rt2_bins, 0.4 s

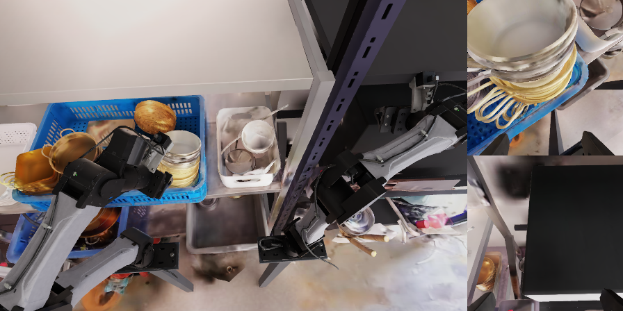R 270 -504 773, 84 -1 -54, -1 -100 1, 92. L 162 142 689, 47 -24 -85, -55 -83 -7, 65. Camera -175 -36 1307, 53 -3 -85, -7 -100 0

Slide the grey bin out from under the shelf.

0 128 128 128 128 128 128 0 115 97 103 146 145 105 76
